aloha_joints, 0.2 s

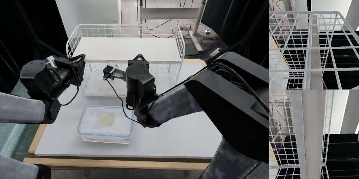R joints 41 98 37 63 46 -92, 394 -42 214, 100 -7 2, -2 1 100, 10. L joints -1 85 23 62 21 -91, 397 165 213, 93 -37 1, -1 0 100, 10. Camera -64 -32 569, 66 2 -75, 1 -100 -1
[-0.014, 1.476, 0.406, 1.084, 0.364, -1.585, 0.10, 0.722, 1.717, 0.641, 1.108, 0.796, -1.608, 0.11]

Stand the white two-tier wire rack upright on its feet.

[-0.010, 1.526, 0.350, 1.218, 0.360, -1.585, 0.00, 0.731, 1.795, 0.597, 1.270, 0.796, -1.625, 0.00]
